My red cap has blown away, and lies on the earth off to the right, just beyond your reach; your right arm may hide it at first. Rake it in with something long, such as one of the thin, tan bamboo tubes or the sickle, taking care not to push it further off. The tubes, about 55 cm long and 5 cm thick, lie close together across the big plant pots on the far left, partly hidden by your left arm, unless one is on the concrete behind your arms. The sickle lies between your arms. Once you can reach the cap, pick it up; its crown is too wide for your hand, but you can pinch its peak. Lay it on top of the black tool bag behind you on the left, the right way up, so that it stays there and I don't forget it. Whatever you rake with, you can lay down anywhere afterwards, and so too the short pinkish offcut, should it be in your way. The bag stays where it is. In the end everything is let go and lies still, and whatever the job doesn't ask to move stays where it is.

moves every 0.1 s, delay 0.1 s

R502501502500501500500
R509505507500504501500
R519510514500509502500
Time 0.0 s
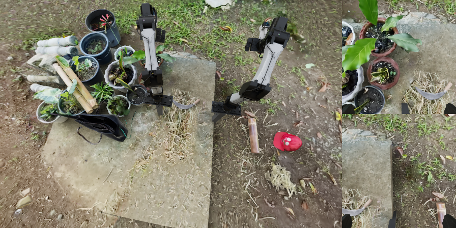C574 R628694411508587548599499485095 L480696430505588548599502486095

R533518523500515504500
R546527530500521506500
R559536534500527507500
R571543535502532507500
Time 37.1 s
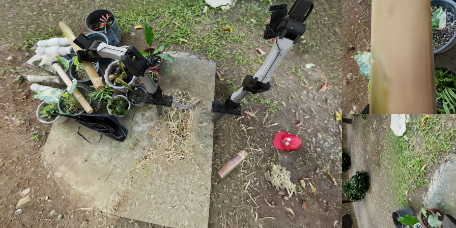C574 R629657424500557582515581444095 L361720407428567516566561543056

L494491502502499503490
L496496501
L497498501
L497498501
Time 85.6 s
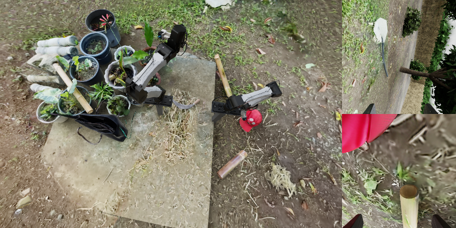C574 R673854368523594525405527486071 L521684432523534591502406534052

R503504454492501486500
R500504460493501489500
R503503462492500489495
R506501466493499488495
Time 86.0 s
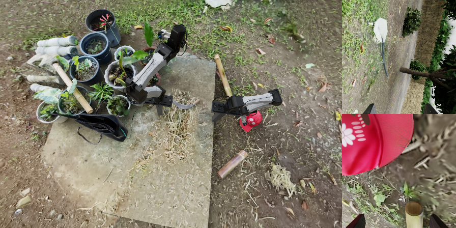C574 R675855355533592520407536489066 L521684432523534591502406534052

R505500467493499488500
R501501469493500490500
R499501479494499492500
R499500484495498494500
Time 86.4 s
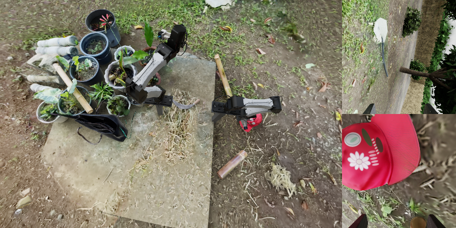C574 R678855345543589514411544490063 L521684432523534591502406534051

R498500487496498495500
R498501488497498495500
R496502488497499496500
R495502490497499496500
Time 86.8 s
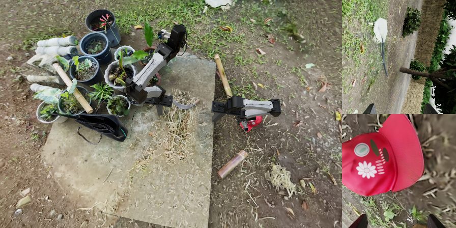C574 R679854341547588512413548489063 L521684432523534591502406534051

R497501491497499496500
R499501491497499496500
R498501493498499497500
R498502496498498497500
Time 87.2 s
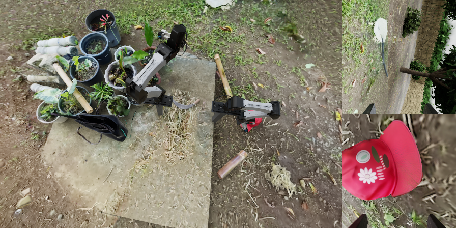C574 R679855338549587510414550489063 L521684432523534591502406534051

R497502498498498498500
R496502500
R496502500
R496502499
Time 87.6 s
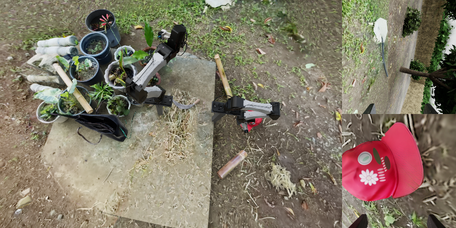C574 R679855337550586510415551488063 L521684432523534591502406534051

R496501499
R498500500
hold
hold
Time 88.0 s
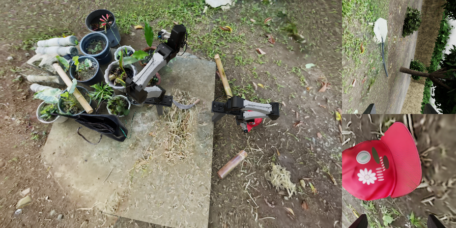C574 R678855337550586510415551486063 L521684432523534591502406534051

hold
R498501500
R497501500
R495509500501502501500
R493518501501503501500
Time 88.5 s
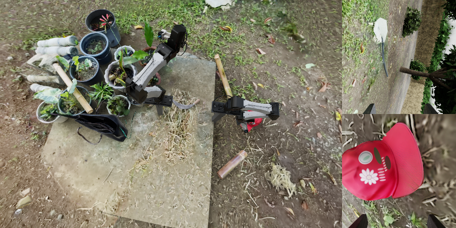C574 R678855337551585510416552486063 L521684432523534591502406534051

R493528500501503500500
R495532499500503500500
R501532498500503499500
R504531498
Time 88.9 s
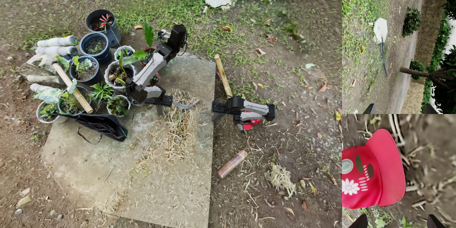C574 R674864338550586510415551487063 L521684432523534591502406534051

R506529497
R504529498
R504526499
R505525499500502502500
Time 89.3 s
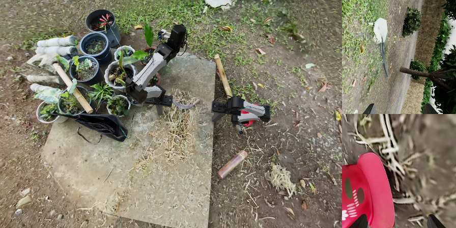C574 R676873338552585509416553487063 L521684432523534591502406534051

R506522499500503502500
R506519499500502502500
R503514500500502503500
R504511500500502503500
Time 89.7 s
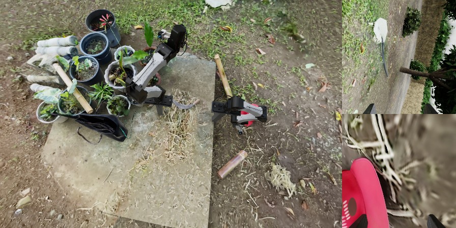C574 R679880337553584509417554487063 L521684432523534591502406534051

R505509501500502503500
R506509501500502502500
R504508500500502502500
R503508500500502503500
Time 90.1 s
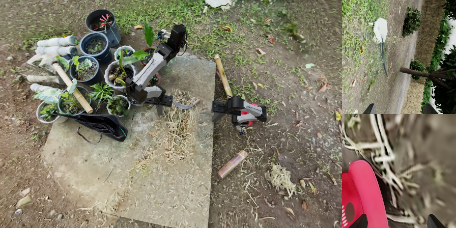C574 R681882338553585510416553487063 L521684432523534591502406534051

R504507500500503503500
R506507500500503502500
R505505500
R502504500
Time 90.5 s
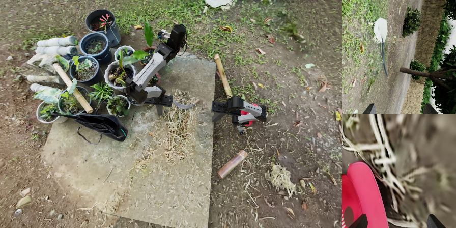C574 R682883338552585510416553488063 L521684432523534591502406534051

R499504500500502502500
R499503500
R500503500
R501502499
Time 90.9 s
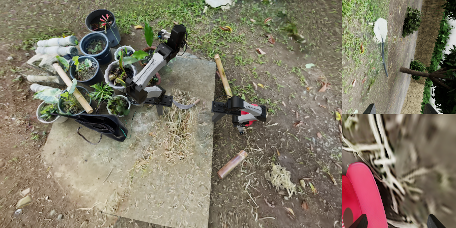C574 R682884338552585509416553488063 L521684432523534591502406534051

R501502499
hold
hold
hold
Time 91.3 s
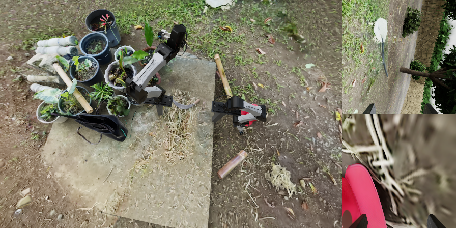C574 R682884338551585509415552489063 L521684432523534591502406534051

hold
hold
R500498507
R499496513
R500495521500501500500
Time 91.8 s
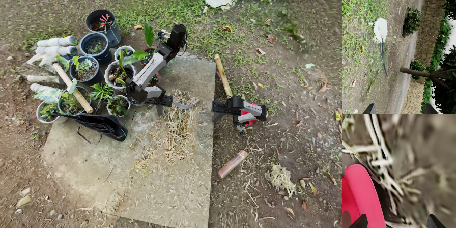C574 R682884339551586509415551489063 L521684432523534591502406534051

R501494523
R505493517500503498500
R509493512500504497500
R511494508500505497500
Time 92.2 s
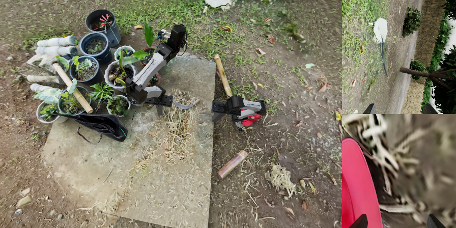C574 R680884347548587510414549487063 L521684432523534591502406534051

R512495508500504497500
R513495509500503497500
R513495506500503497500
R511496505500503498500
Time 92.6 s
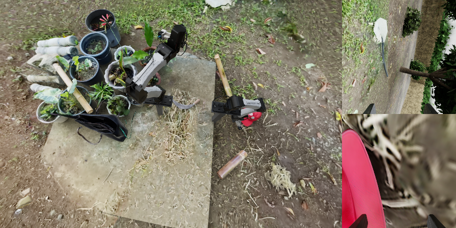C574 R680884350549587509414550489063 L521684432523534591502406534051

R511497505500503498500
R511498507
R510498506
R507498503
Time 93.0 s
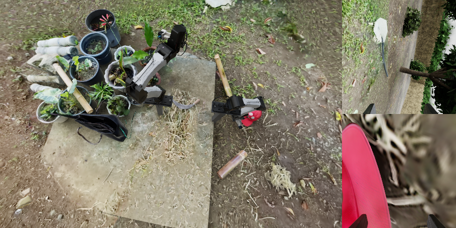C574 R682884352550586508414551490063 L521684432523534591502406534051

R505497500
R505497499
R505497499
R505497500
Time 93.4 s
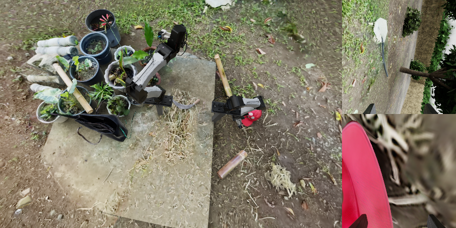C574 R682885353550586508414551491063 L521684432523534591502406534051

R505497500
R505497500
R505497501
R505497501
R504497500
R503498500
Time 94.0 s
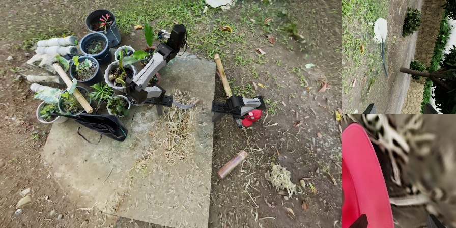C574 R683884353550586507414551491063 L521684432523534591502406534051

hold
hold
hold
R507502502
R514504504
